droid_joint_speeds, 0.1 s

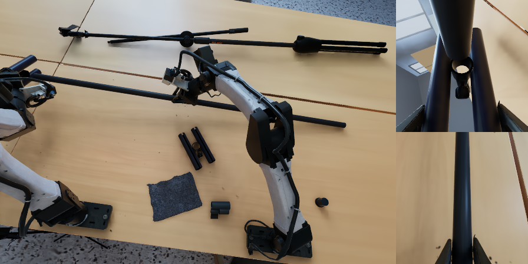R joints 32 146 126 -45 -37 -50, 434 85 58, -4 70 -71, 100 3 -2, 23. L joints 41 108 40 50 2 109, 366 625 106, 73 61 -30, -43 7 -90, 82. Camera 2 -2 716, 42 -2 -91, 12 -99 8

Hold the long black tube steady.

[0.00, 0.00, 0.00, 0.00, 0.00, 0.00, 1.00, -0.19, 0.02, -0.18, 0.23, -0.22, -0.08, 0.55]
